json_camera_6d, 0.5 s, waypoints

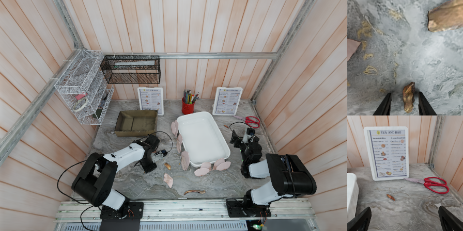R 397 101 889, 15 -68 72, 99 12 -10, 94. L -136 294 871, 2 61 79, 52 67 -53, 37. Camera 879, -1 -63 -78
{"right": {"position": [0.397, 0.101, 0.889], "rotation": [0.021, -0.726, -0.687, 0.988, 0.119, -0.095], "gripper": 0.094}, "left": {"position": [-0.136, 0.294, 0.871], "rotation": [0.854, -0.421, 0.305, 0.520, 0.672, -0.527], "gripper": 0.037}}

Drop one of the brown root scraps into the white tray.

{"right": {"position": [0.397, 0.101, 0.889], "rotation": [0.021, -0.726, -0.687, 0.988, 0.119, -0.095], "gripper": 0.094}, "left": {"position": [-0.137, 0.296, 0.872], "rotation": [0.853, -0.420, 0.309, 0.521, 0.669, -0.530], "gripper": 0.000}}
